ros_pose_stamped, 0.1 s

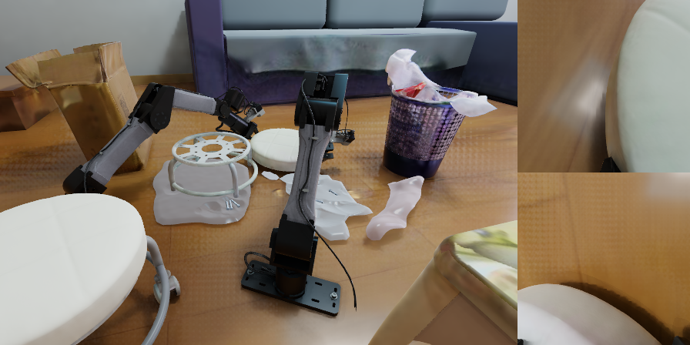R 574 -245 56, 56 14 -82, -74 -35 -57, 92. L 616 10 53, 54 -55 -64, -61 -78 16, 0. Camera -361 -340 488, 81 29 -50, 34 -94 0
right_pose: {position: {x: 0.5737, y: -0.2455, z: 0.0564}, orientation: {x: -0.796, y: 0.524, z: -0.205, w: 0.224}}
right_gripper: {position: 0.0920}
left_pose: {position: {x: 0.6158, y: 0.0101, z: 0.0535}, orientation: {x: 0.867, y: -0.261, z: 0.371, w: 0.207}}
left_gripper: {position: 0.0000}

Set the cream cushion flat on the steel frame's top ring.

right_pose: {position: {x: 0.5784, y: -0.2161, z: 0.0937}, orientation: {x: -0.794, y: 0.509, z: -0.198, w: 0.267}}
right_gripper: {position: 0.0918}
left_pose: {position: {x: 0.6086, y: -0.0040, z: 0.0753}, orientation: {x: 0.855, y: -0.273, z: 0.380, w: 0.223}}
